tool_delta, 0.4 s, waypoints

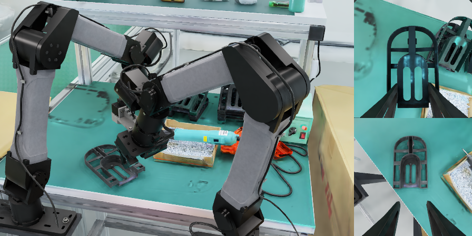R -96 580 811, -29 89 35, 77 0 64, 55. L -95 572 1090, 8 83 55, 99 -12 4, 58. Camera 664, 0 50 87, 100 0 0

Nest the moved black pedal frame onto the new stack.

R500500500500500500501 L538566525466532532487
